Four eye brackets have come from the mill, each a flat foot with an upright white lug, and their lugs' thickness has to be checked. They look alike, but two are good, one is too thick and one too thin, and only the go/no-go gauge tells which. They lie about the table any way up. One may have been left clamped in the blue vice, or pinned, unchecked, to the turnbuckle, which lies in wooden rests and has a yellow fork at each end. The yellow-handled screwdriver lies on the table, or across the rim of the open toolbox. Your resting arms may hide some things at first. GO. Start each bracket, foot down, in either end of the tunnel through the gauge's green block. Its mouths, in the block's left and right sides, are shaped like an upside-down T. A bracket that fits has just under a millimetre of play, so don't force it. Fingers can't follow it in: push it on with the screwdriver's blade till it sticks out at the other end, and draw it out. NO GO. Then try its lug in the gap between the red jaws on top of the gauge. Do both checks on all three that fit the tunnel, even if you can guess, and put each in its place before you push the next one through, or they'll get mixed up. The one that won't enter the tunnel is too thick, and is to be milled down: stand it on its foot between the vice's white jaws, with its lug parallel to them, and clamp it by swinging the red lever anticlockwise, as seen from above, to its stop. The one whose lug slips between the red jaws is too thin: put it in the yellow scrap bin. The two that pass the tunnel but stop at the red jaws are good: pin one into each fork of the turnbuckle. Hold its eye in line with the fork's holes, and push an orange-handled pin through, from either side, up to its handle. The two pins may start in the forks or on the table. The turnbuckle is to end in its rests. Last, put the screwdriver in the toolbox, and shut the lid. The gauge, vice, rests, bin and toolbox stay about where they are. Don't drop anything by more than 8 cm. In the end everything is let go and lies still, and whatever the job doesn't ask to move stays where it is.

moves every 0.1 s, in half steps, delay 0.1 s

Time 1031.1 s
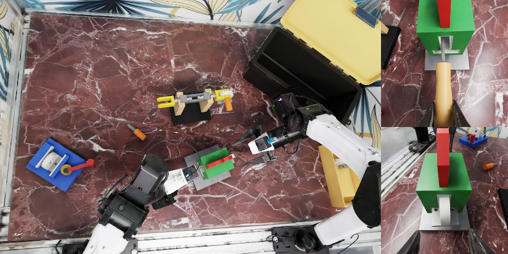C574 R567694279420548464460501592059 L521693260557577528539504408021

R476516493 L425526446498532504490
R476514493 L420528456502542500490
R478512491 L423552478498546500490
R478508491496502502500 L437572487492550500490
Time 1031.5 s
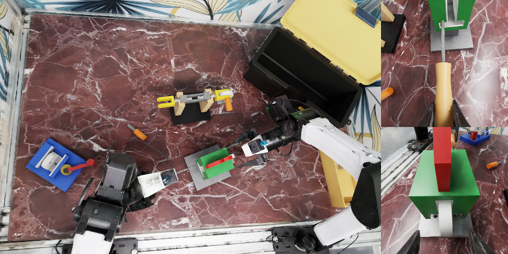C574 R564697277420548464460502592059 L507695260557578528535509407021

R484504493 L469574488488540497490
R490498500 L492558492494528492490
R494498500 L508536492504520490490
R496496498 L513536489503512488490
